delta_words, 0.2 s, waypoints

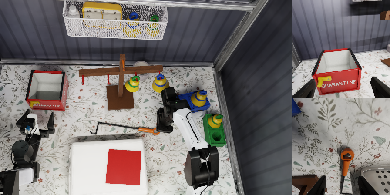R 197 1121 396, -14 99 6, -7 5 -100, 54. L -314 1047 396, 8 0 100, 99 7 -8, 92. Camera 1205, 11 90 43, 99 -12 0

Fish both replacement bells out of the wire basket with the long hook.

R right 9 up 6 near 10 tipnear 1 ccw 13 tipleft 3 open 1 L tipaway 0 open 1
